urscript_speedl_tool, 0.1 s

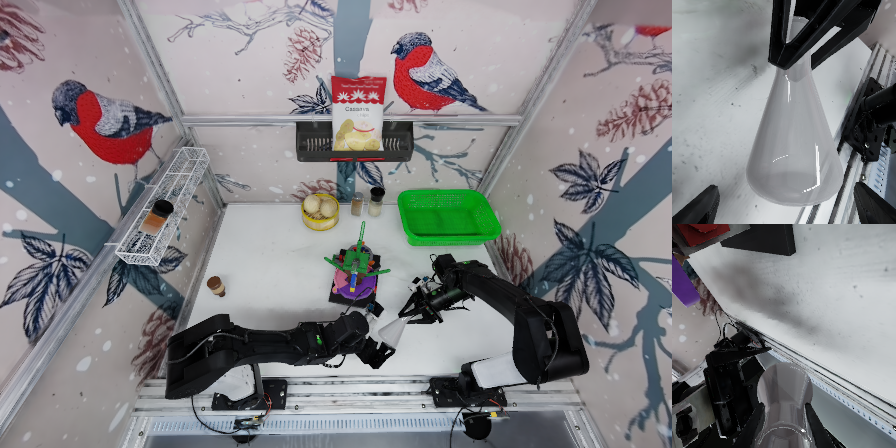R 209 785 306, -77 59 -23, 63 70 -34, 27. L 129 804 246, 75 62 22, 54 -40 -74, 90. Camera 901, 0 76 65, 100 -1 0

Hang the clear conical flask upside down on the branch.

speedl(in_tool([0.000, 0.000, 0.000, 0.00, 0.00, 0.00]), a=5) # right
rq_move(255) # right
speedl(in_tool([0.007, 0.002, 0.035, -0.04, -0.01, 0.03]), a=5) # left
rq_move(6) # left
